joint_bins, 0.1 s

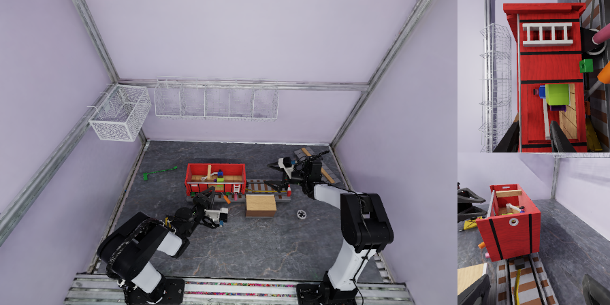R joints 4 111 60 23 -71 -26, 423 -119 154, 25 96 -16, 97 -25 0, 89. L joints -29 95 13 80 -1 91, 335 121 143, 88 -47 -4, -3 3 -100, 30. Camera -51 50 859, 64 1 -77, 3 -100 1

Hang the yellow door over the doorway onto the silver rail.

128 128 128 128 128 128 250 129 114 128 106 128 126 85
